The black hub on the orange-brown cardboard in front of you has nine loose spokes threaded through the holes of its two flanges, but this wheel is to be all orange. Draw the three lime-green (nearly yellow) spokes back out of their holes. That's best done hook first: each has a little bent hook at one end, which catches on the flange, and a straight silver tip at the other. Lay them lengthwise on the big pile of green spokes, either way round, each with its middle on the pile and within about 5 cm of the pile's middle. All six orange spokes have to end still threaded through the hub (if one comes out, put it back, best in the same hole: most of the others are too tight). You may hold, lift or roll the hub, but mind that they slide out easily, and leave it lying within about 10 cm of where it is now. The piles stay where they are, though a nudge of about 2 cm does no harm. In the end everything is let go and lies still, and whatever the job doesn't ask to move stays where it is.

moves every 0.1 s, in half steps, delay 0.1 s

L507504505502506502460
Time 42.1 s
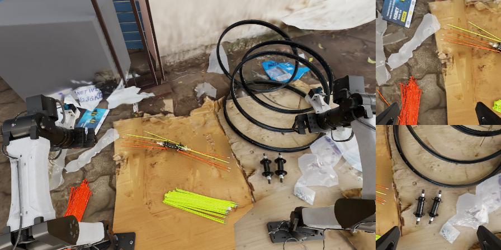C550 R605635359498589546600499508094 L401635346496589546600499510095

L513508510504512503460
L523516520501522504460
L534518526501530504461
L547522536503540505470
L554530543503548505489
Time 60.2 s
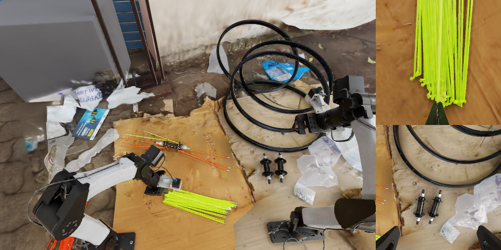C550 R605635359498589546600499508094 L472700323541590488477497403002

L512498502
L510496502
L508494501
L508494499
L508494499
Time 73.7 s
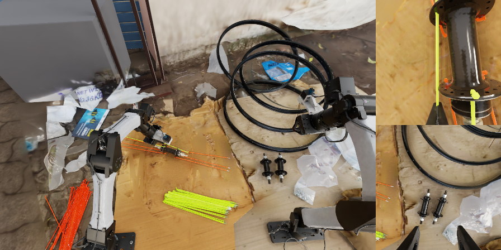C550 R596638359493589544599499517027 L462701387547588501453526416002

R445512501500494498489 L509466469503514492499
R441516503500494498500 L509470479501510494499
R427520502500490498500 L509472483501506494499
R422522504500490498500 L508472485501504496499
R424522506500492498500 L508472485
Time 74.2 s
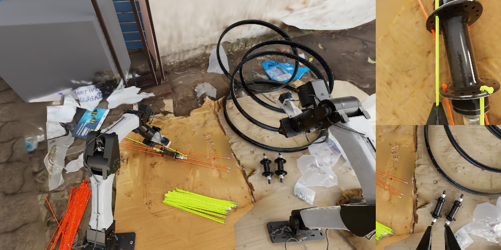C550 R581640358488590543596499529017 L462700385549587499449528418002

R425524510500492498500 L508472487
R425530512498492498500 L508472487501504496515
R423532512498492498500 L506472487501504496515
R423532512498490498500 L506472487501504496512
R421530514498490498500 L504460485498498498500
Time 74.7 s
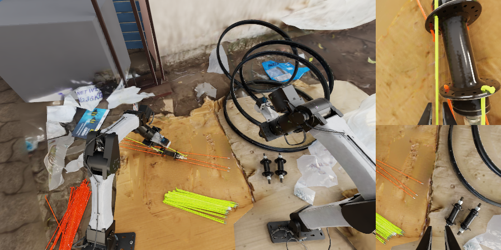C550 R563645358483590540592499540017 L462701385549587499449528419015

R421530514501490496500 L501452480496494497500
R421530514501490496500 L498442477494490499500
R419524513502488498500 L486430471494484499500
R419522515502488500500 L476420470498480500500
R418518517504488501500 L467418468500476500500
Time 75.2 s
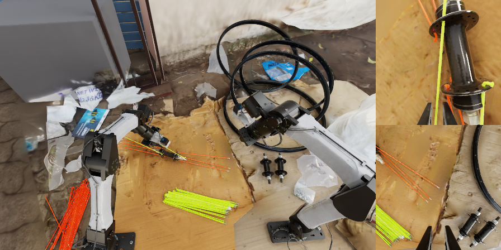C550 R547652358481592534586499551017 L461696382548587499452525416015

R414516519506488501500 L454418468502474500500
R412516518506486501500 L449422465502472500500
R414518519504486501500 L445428463502470500500
R414520519504486503500 L442434458502470500500
R414522519504486503500 L440438456502470500500
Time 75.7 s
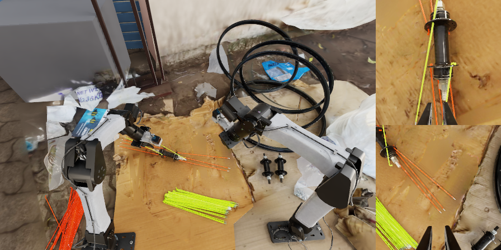C550 R530658360478592531579499561017 L450686375547588507465525410015

R413524514504484503500 L440442456502472498500
R411526514502482502500 L438448456500472498500
R409530514502482502500 L441452452500472498500
R411532512502480502500 L441456450498472498500
R413536510500478502500 L443458448498474500500
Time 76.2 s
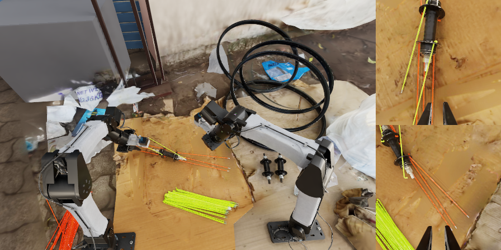C550 R514665362475593528573499568017 L437680366546588514482525405015

R413540510500478502500 L443458450500474500500
R419538511500478502500 L447462453500476500500
R440528507500484502500 L462468461500482498500
R453528505500486502500 L469470467500484498500
R461526504502486502500 L474474470500486498500
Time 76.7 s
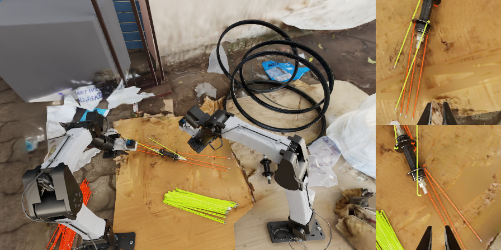C550 R502673363473593524566499575017 L426676360543588520495525403015

R461526506502486502500 L476474470500488498500
R463528506500488502500 L480474474500488498500
R467524505500488502500 L485474477502492498500
R471518503500490502500 L489478478502492498500
R473516502502490502500 L491478478502494498500
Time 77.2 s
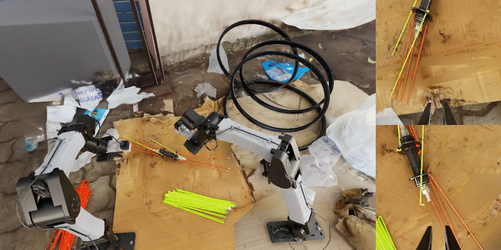C550 R498678365472593523562500579017 L421675356542588523502524403015

R473514502502492502500 L493476481
R473516502500492502500 L493476483502494498500
R475518502500492500500 L495478483
R480514501500492500500 L499478484
R484510499500494500500 L502478486
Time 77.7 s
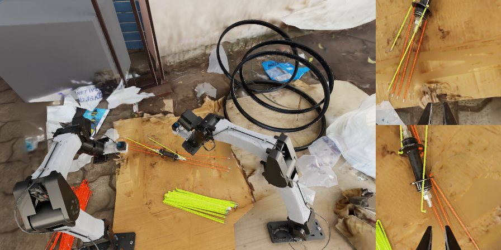C550 R495680365471593522560499580017 L418675355541588524505524403015

R486504498 L506480489
R486504498 L506480491
R488506498 L506480491
R488506498 L506480491
R488506498 L506480491
R488506498 L506480491
R488506498 L506480491
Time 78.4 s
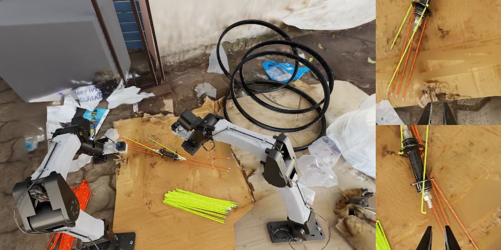C550 R495680365471593523559499580017 L418674354541588524506523403015

R488506498 L505482493
R490506496 L505488495
R492506497 L502494498
R492504497
R492504497 L502498502
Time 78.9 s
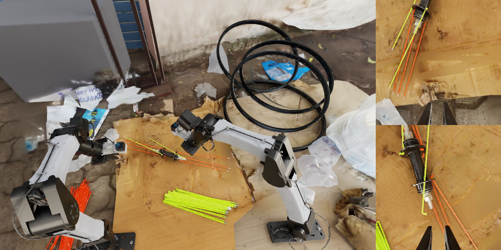C550 R494680366471593522559499581017 L419672353541588524506524403015

R492504497 L501498504
R492504497 L501498504
R492504497 L501498504
R494504499 L501498504
R496504499 L501498504
L503498505
L501498504
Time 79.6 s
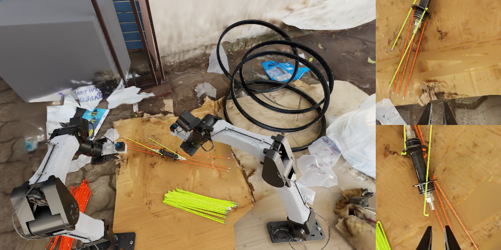C550 R494681365470593522558499581017 L419672353541588524506524403015

L501498504
L501498504
R486518498500502502500
R475534492500506500500
R477534492
R481542493498508498500
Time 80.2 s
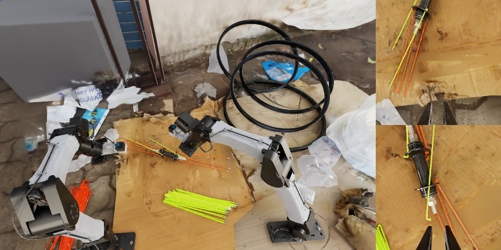C550 R490683364469593521557500582017 L419672353541588524506524403015

R486536498500510500500
R489534502500512500500
R491536503500512498500
R498534500501510496500
R504532503501510496500
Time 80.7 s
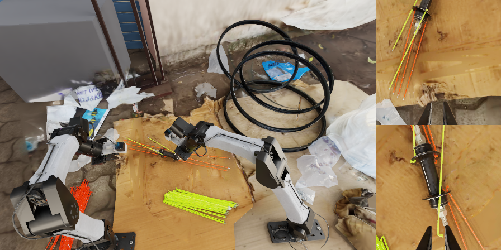C550 R486688363468592521559501581017 L419672353541588524506524403015

R505528505501510496500
R505530507501510496500
R505534505501510494500
R506536503499510494500
R508528503499508494500
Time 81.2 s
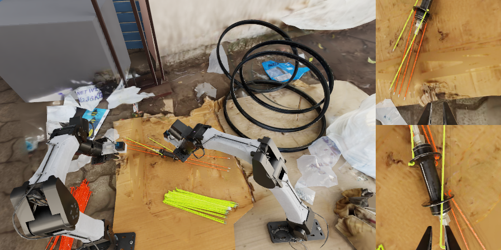C550 R484691363468592522560502580017 L419672353541588525506525403015

R510522504501508494500
R512514504501508496500
R512510504503508496500
R512510504501506496500
R514512502501506494500
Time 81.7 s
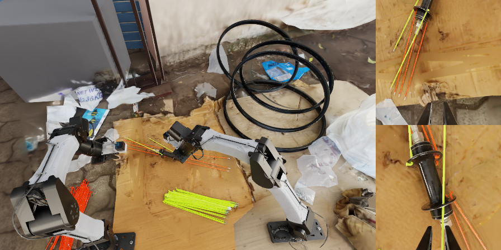C550 R484692363468592522561502579017 L419672353541588525506525403015

R514512500501506494500
R514512500501506494500
R514512502501506494500
R514512502501506494500
R514512502501506494500
R514512502501506494500
R514512502501506494500
R512512500499506496500
R511510498
R506506499
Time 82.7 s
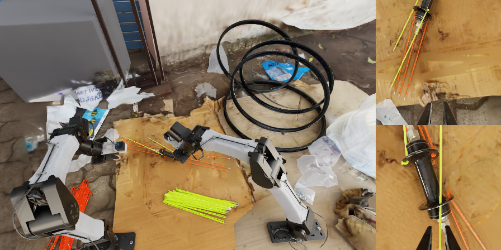C550 R485693364470593523562500578017 L419672353541588525506525403015

R504502499
R504502499
R504502499
R504502499
R504502499
R504502499
R504502501
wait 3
R502500500500500498495
R502500500500500498495
R502500500500500498494
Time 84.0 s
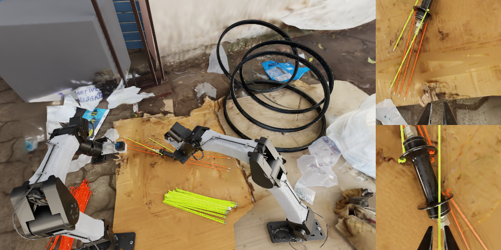C550 R485694364471593523563500578012 L419672353541588525506525403015

R502500500500500500495
R502500498500500500495
R500500498500500500495
hold
hold
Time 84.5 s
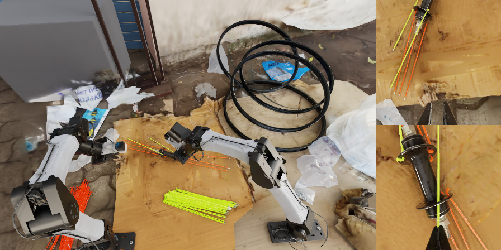C550 R486694364471593523563500578002 L419672353541588525506525403015

hold
hold
R500498500500500500506
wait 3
R507478493501500504508
R517460484505500507500
R526458474503500507500
R534454467
R536456465
R536456467505500507500
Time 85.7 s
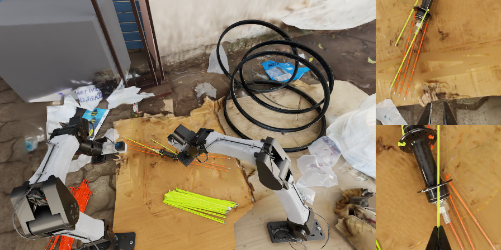C550 R491693359472593523563500577002 L419672353541588525506525403015

R538456466505500507500
R538456468505500507500
R538456466505500507500
R540456466507502509500
R545454459507502509500
